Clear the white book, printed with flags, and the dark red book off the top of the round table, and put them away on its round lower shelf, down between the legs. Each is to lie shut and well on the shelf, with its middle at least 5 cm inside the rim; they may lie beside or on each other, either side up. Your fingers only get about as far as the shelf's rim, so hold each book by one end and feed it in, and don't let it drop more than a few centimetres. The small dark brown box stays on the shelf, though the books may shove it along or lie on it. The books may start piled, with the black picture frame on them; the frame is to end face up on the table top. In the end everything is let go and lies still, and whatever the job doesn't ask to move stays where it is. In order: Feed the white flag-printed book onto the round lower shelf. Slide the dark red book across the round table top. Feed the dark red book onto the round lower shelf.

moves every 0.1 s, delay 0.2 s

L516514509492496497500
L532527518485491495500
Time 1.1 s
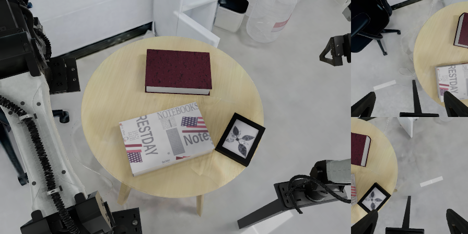C562 R617639371488589543598503521094 L444638339489589544598501522094

L551540530480491493500
L558545532478489493500
L560542530480488494500
L561539528482488495500
L564539524482489494500
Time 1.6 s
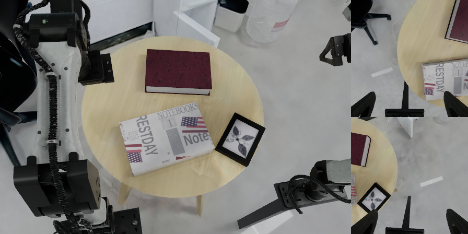C562 R617639371488589543598503521094 L460650350496596527598498521094

L567541521482490493500
L567544517481490494500
L567546513481490494500
L566547509481491495500
L564548505481491496500
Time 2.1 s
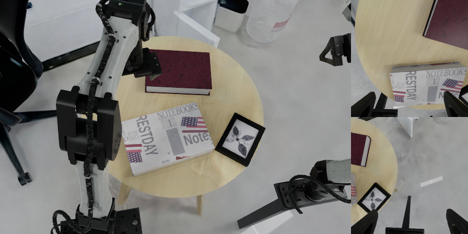C562 R617639371488589543598503521094 L490672366502600504596497528094

L559546498481492497500
L554545491480492497500
L530532490486496499500
L509521494491499501500
L497507494495500502500
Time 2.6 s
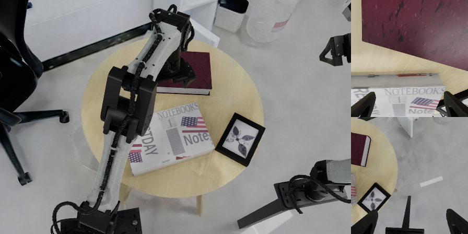C562 R617639371488589543598503521094 L515693373507599488594498533094

L496501495496499501500
L496501495496499501500
L496501495496499501500
L495502495496499501500
L496501495496499501500
L496501495496499501500
L496501495496499501500
L496502494496499501500
L496501494496500501500
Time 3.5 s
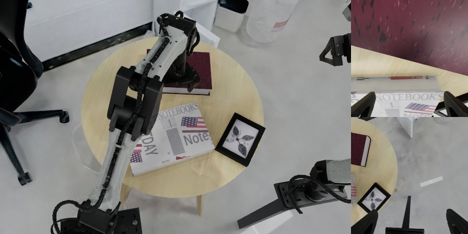C562 R617639371488589543598503521094 L518696372506599486594499533094

L498500496
L500500497
hold
hold
hold
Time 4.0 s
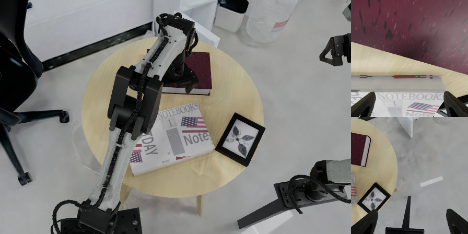C562 R617639371488589543598503521094 L516696371505598482594501533094

hold
R482501499511495493500 L503515506503501499500
R464502498522490485500 L505530513506501498500
R443507485530482482500 L508534510506501498500
R439504478536480483500 L510530506506500498500
R443509475537481487495 L516517493505504497500
R445514476535482489495 L520507479504508497500
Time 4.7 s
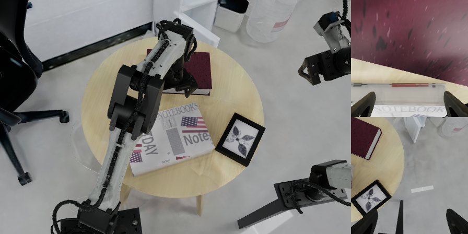C562 R605645366488586549592491538094 L516702371505598482594501533094

R447519474534483490495 L526497467504516497500
R447520472534482492500 L533491457504525498500
R450521466535482494500 L535492451504530498500
R452520461535481497500 L532492448504532497500
R455519454535480498500 L525492448504532497500
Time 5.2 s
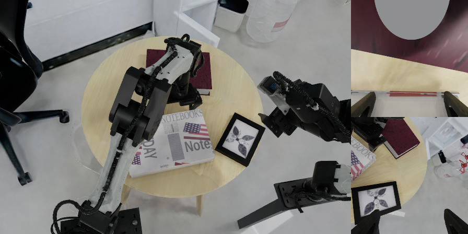C562 R575661344473566570556453568087 L522708360502598480598502521094

R457520449535479499500 L520492449504531497500
R462522444534478499495 L514491451505530497500
R466523439533478500495 L510492450505530497500
R469520434532478502495 L505492455505527497500
R469519429530477504500 L502493460505524498500
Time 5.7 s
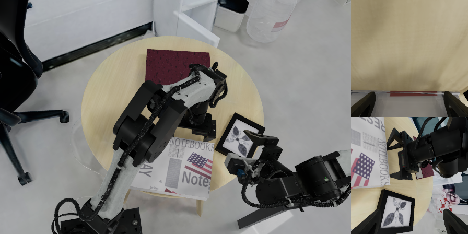C562 R559677322451546574521424562085 L530708339496597478599501487094

R471522429528479503500 L498492471503518499500
R472524429526481502500 L495490479502513501500
R468526436521483500500 L491487495501507503500
R462525440516485499500 L486484504501503505500
R474514470511492499494 L485461510502502505500
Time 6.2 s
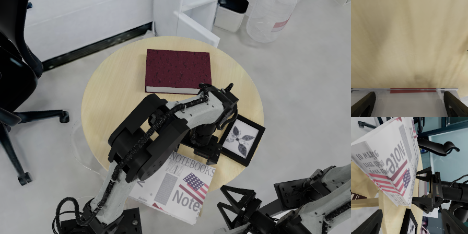C562 R548695292427527563492405531081 L532707324491597479593500463094

R489507495509499497494 L487440515504502503500
R499498505506501498500 L473434526508496501500
R501498506505502499500 L457436531512491500500
R501498505504502499500 L436441529514488499500
R501498505504502500500 L428444528515487499500
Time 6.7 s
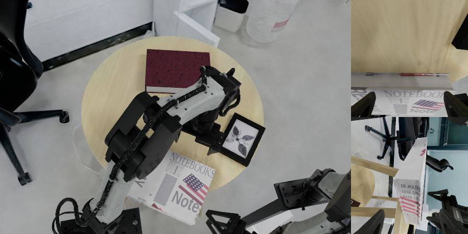C562 R541705280421524556482403515075 L530694329491598480594501465094

R501498505503502500500 L426446525517488497500
R501498505503502500500 L426450520517488498500
R501498505503502500500 L428453518517488497500
R501498504503502500500 L432453517518488495500
R502498503503501500500 L433454518520488494500
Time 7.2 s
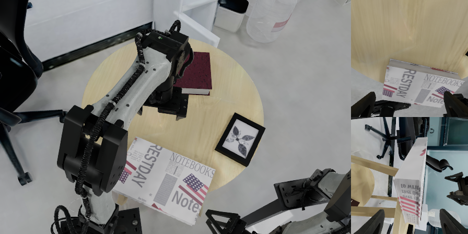C562 R541705280421524556481403514075 L503673342502600497599498490094

R501499503 L436451520523488493500
R501499502 L442448523527490494500
L447446526529492495500
L463463518521494499500
L476479511513495501500
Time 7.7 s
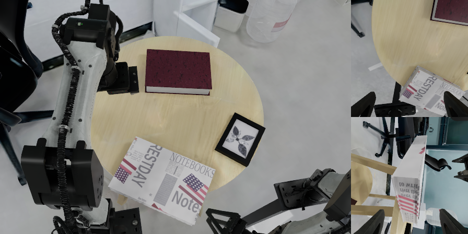C562 R541704281422522558481403512075 L473658348506598517599491514094

L491488508509498502500
L497489508508500502500
L499489508508501502500
L499489508509501502500
L499489508509501502500
L499489508508501502500
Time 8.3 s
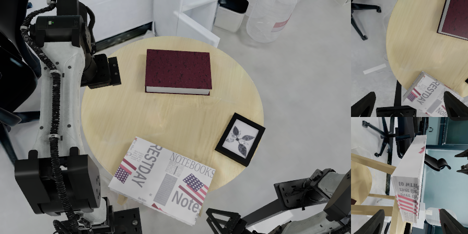C562 R541704282422522558481402512075 L465654349506597523597489521094

L499489507508501502500
L499490506507501502500
L499492505506501502500
L499496503503501501500
L499500502
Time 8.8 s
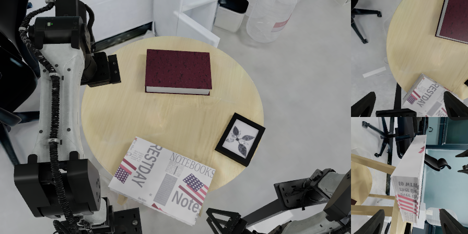C562 R541704282422522558482402512075 L465652350505596528597489520094

L499501501
hold
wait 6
R496501502497496502500 L508506520502516502500
R492501505494493505500 L515511539503532504500
R482499509495491505500 L519521553503543506500
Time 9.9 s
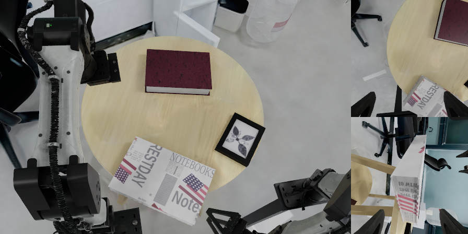C562 R541704282421522558482402512075 L465651351505595531598489518094

R469494506495490506500 L522528558502549506500
R463492503496492505500 L523530553501549505500
R464494503497493504500 L522529549502549505500
R471497501498495502500 L523531542501548504500
R476498499498496502500 L523534536499548504500
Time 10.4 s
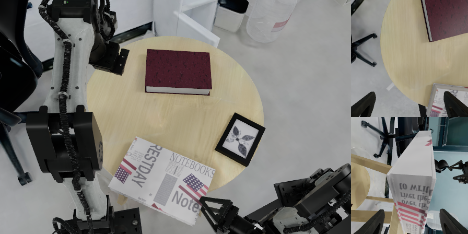C562 R538707290420522556481402511075 L469660368509596526597497476094

R483496494497496503460 L524537532498548503500
R488496492497497503460 L523540529496548503500
R491493492497498504460 L524542525497548503500
R493494494499499503464 L524544523497548503500
R493490495499500504462 L525545518497547503500
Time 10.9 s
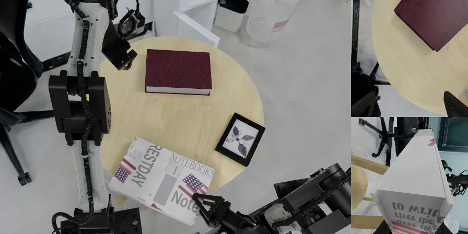C562 R533708293420521557481402510044 L475674389514597520564507423094

R494487495500501505462 L525545517497546502500
R493478494502503509490 L527544508496543501500
R492469493503505512490 L528543500494540501500
R494462494506509513490 L522531497494525501500
R497458494508511512460 L514519500497511500500
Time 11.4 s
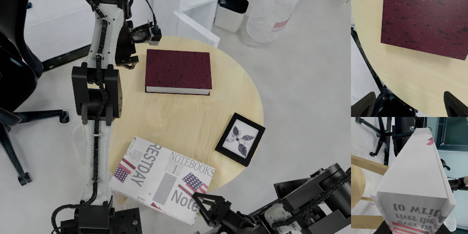C562 R532706294421518559484402508043 L482689402515597517514514402094

R496468494505508510461 L507512495496503499500
R494475495499504510461 L502509491495501499500
R493481494496501510461 L502509491495500499500
R493484494495500509490 L502509491495500499500
R493485494495500509490 L502509491494500499500
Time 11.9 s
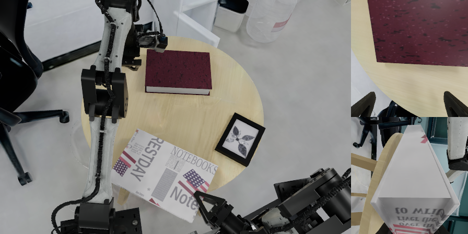C562 R532699294425507566488401498040 L486693405516598516500516401094

R494486494495500508490 L501507492495500499500
R494486494494500509490 L501505493496500499500
R493486494494500509490 L502508492495500499500
R494487494495500508490 L502508492495500499500
R496490495496499506490 L501507492495500499500
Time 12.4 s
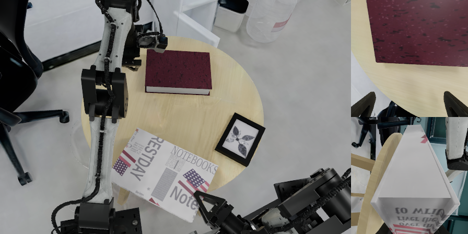C562 R532698294425507566489401497040 L486694405516598516499516401094

R498493496497499504490 L501507494496500499500
R499495497498499503490 L502506496
R499495497498499502490 L502503499
R499495498
R499496499
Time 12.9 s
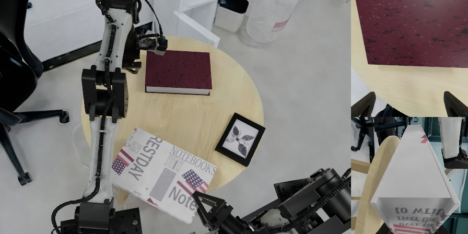C562 R531696293425505566494400501040 L486695403516598512499512401094

R499496499
R499498499 L500496502
L500496502
L500496502
L500496502
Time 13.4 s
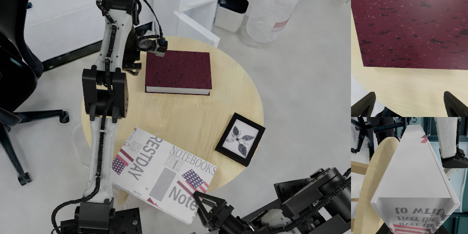C562 R530695292425504566496400502040 L486696402516598510499510401094

L500496502
L500496502
R514496525501508498490 L500496502
R529491552501518496490 L500496502
R544485575500525496490 L500496502
R553484589501530495490 L500496502
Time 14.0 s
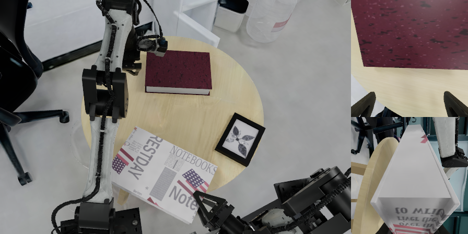C562 R531693294426505567497400504040 L486696402516598510499510401094

R555491585500528494490 L500496502
R554498577500525491490 L500497502
R555505572498523491490 L500498501
R557510571496523490490
R560516568493523490490
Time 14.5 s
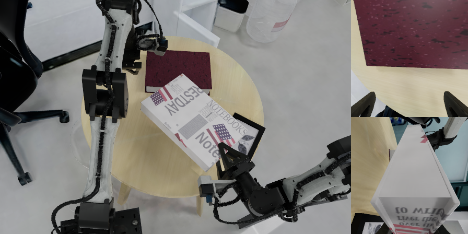C562 R548681325452506588506401510040 L486696403516598511499511401094

R562518565491523491490
R563519561488523492490
R564521558485523493490
R567525552481523494490
R568527548478523496490
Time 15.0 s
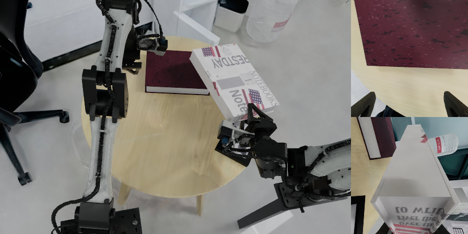C562 R571679354487514598515402516040 L486696403516598511499511401094

R567533542473523498490
R567538537469523501490
R562546528464520505490
R557553520461519509490
R544561509458515514490
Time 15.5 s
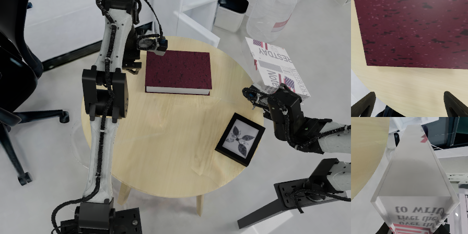C562 R601685375523539589528410533040 L486696403516598511499511401094

R534566501458512518490
R524568493458510522490
R518569489459510525490
R512568484459509528490
R507567480460509531490
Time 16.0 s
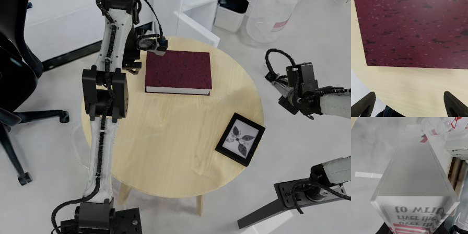C562 R620704382529578555554439558040 L486696403516598511499511401094

R502567475461507534490
R497566471462506536490
R492564466463507540490
R487561462463508543490
R483556459464511546490
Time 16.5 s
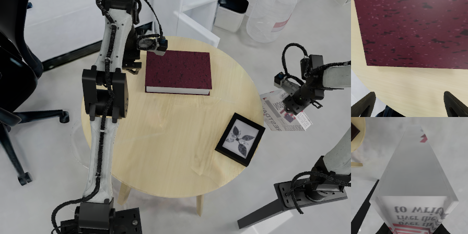C562 R627727382503599515578488561040 L486696403516598511499511401094

R479552455464512548490
R475546452465515551490
R472540450465517552490
R469534448465520554490
R466528448465522555490
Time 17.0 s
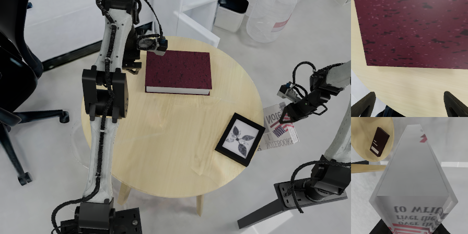C562 R630751380460591490581540542040 L486696403516598511499511401094

R463524449466524555490
R462519450466526554490
R458513451466528550490
R456508454465530547490
R464512461478517529490
